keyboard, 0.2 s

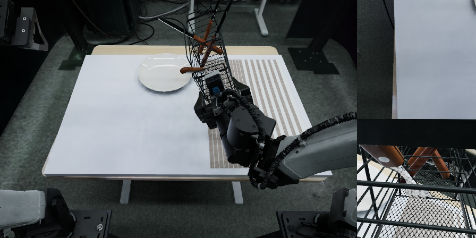R 101 388 362, -13 4 99, 90 -41 14, 83. L -307 246 344, 1 88 47, 100 0 -2, 94. Camera 550, 0 82 57, 100 0 0

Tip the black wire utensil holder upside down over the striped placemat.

R> d20 f2 w15 i1 q2 l5 x41
